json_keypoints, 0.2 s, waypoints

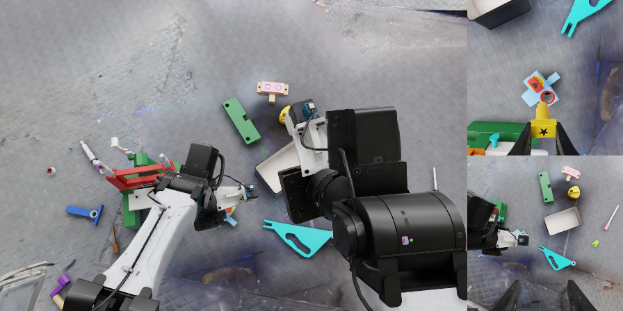R 274 -205 404, 47 0 -88, 1 -100 0, 50. L 322 -69 124, -1 -24 -97, -100 7 -1, 25. Camera 165 -64 875, 34 -10 -93, -29 -96 0
{"right": {"points": [217.7, -205.8, 510.1, 273.4, -170.6, 404.0, 273.8, -240.2, 403.9]}, "left": {"points": [323.0, -40.4, 240.2, 299.3, -67.8, 123.6, 344.6, -70.9, 124.0]}}

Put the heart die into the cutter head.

{"right": {"points": [226.7, -195.6, 469.5, 276.7, -157.1, 361.6, 282.7, -226.5, 362.1]}, "left": {"points": [335.1, -15.9, 278.4, 330.0, -45.8, 161.8, 349.9, -43.9, 162.2]}}
